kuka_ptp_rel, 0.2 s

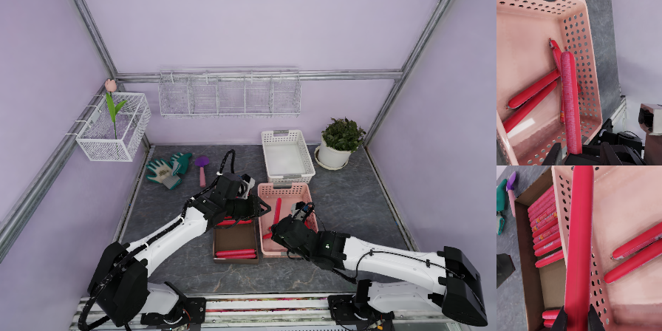R joints 63 72 46 -22 23 78, 214 -30 136, 63 38 -68, -19 -77 -61, 16. L joints -36 80 56 -17 31 -46, 262 4 181, 22 -80 -56, -17 -60 78, 32. Camera -113 67 870, 64 -1 -77, -2 -100 0

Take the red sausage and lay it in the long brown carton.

R: PTP_REL {A1 0.68, A2 -1.03, A3 -3.03, A4 3.42, A5 0.76, A6 0.82}
R: GRIP(10.5)
L: PTP_REL {A1 -0.24, A2 0.14, A3 -0.28, A4 0.50, A5 -0.21, A6 -0.20}
